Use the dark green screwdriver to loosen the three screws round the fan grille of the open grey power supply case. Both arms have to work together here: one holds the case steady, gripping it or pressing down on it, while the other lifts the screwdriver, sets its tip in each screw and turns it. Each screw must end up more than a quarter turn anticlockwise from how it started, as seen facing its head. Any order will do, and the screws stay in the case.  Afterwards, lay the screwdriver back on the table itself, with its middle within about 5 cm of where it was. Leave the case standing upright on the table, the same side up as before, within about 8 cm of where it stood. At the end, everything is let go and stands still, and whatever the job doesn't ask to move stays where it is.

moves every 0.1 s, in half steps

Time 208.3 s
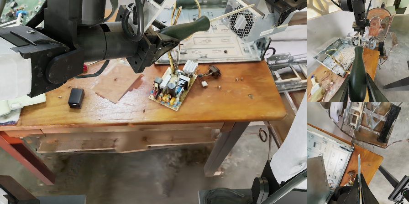C556 R578594372519598510544500410003 L516580340579531553549521415033

L483556502607486578490
L478556505611482580490
L472556507610480583490
L473558505608478584490
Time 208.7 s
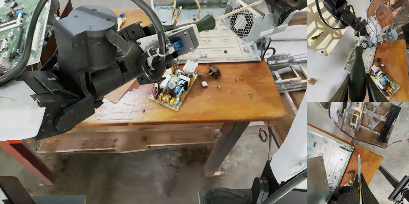C556 R578594372519598510544500410003 L517578340571510570540577450033

L480564506582478577490
L488570504556480570490
L495556503522484547490
L501540502498488526490
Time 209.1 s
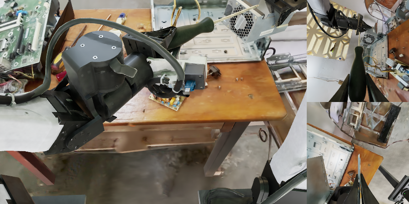C556 R578594372519598510544500410003 L517581341565505576520595477033

L500536500490492516490
L499514503496492506490
L499502503498494501490
L499506503499494503490
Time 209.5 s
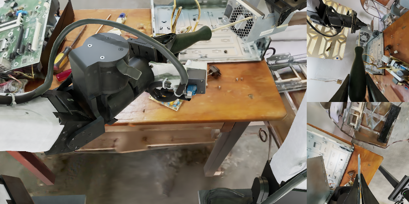C556 R578594372519598510544500410003 L517584341563509577516595475033

L501506502
L500506500
L498508501
L499508503
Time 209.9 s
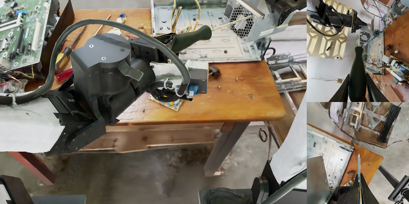C556 R578594372519598510544500410003 L516584341562509578517596476033

L499508503
L500508500
L502508499
L502506499
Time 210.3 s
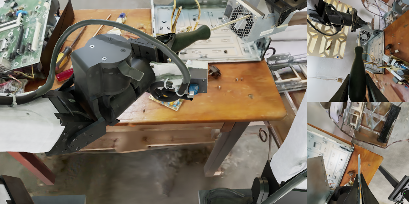C556 R578594372519598510544500410003 L516584342561509578517596476033

L502506499
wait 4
R496498502
R491498505502498499498
R488498506
R489496505502496499498
R489496505
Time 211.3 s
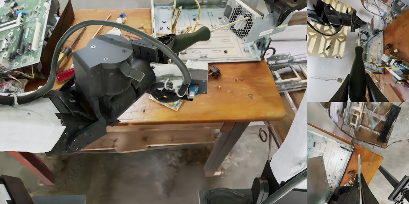C556 R578594372519598509544500410003 L516584342561510578516596475033

R491496505
R493496504
R493496504
R496496505
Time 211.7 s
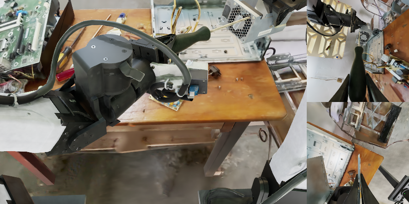C556 R577594372519598510545500411003 L516584342561510578516596475033

R497496504
R499496503
R499496503
R499496503
R499496503
R501496502
R501496502
R501496502
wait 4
R496498502
R492498502
R481500503500496500498
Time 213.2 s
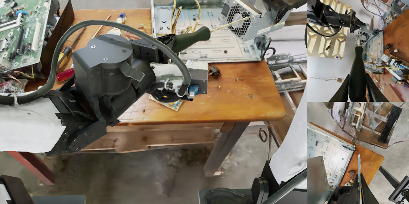C556 R576593373519598511546501411003 L516584342561510578516596475033

R474502502498494501498
R470504502498492501498
R462504501497490504498
R460506500498490505498
